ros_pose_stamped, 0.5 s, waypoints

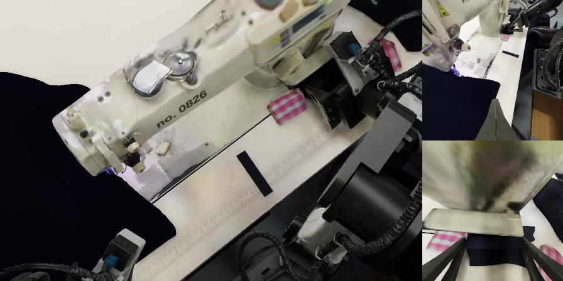R 199 -389 31, 80 3 -60, 6 -100 4, 86. L 147 31 110, 29 -76 -58, -94 -35 0, 0. Camera 29 -13 1005, 20 -15 -97, -61 -79 0
right_pose: {position: {x: 0.1987, y: -0.3891, z: 0.0310}, orientation: {x: 0.893, y: 0.038, z: 0.448, w: 0.004}}
right_gripper: {position: 0.0863}
left_pose: {position: {x: 0.1474, y: 0.0312, z: 0.1097}, orientation: {x: 0.731, y: -0.505, z: 0.378, w: 0.260}}
left_gripper: {position: 0.0000}

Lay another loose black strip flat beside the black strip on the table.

right_pose: {position: {x: 0.1968, y: -0.3911, z: 0.0385}, orientation: {x: 0.891, y: 0.046, z: 0.450, w: 0.022}}
right_gripper: {position: 0.0743}
left_pose: {position: {x: 0.1475, y: 0.0311, z: 0.1100}, orientation: {x: 0.730, y: -0.506, z: 0.379, w: 0.260}}
